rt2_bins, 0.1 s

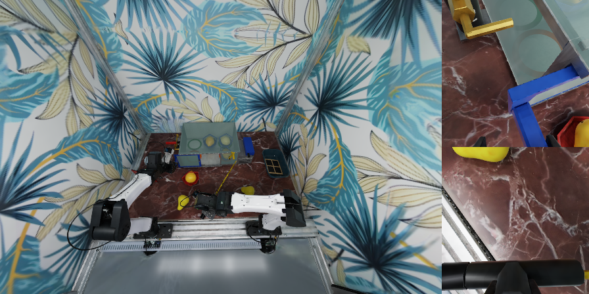R 93 1 136, 25 28 -93, 83 -55 6, 24. L 365 237 128, 66 -28 -69, -33 -94 6, 48. Camera -105 -34 923, 60 -4 -80, -3 -100 3

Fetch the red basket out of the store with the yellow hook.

0 130 128 118 128 129 127 255 128 128 128 128 128 128 125
